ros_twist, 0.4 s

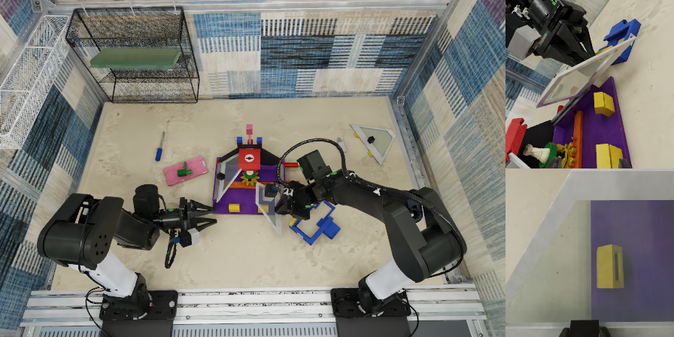R 252 -81 62, 2 61 -79, 100 -4 0, 16. L 221 115 92, 12 -98 -15, -59 5 -80, 32. Camera -102 -11 898, 51 1 -86, -1 -100 -2

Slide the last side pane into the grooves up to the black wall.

right_twist: {linear: {x: 0.049, y: -0.003, z: 0.000}, angular: {x: 0.01, y: -0.01, z: -0.01}}
right_gripper: {position: 0.013}
left_twist: {linear: {x: 0.000, y: 0.000, z: 0.000}, angular: {x: 0.00, y: 0.00, z: 0.00}}
left_gripper: {position: 0.032}
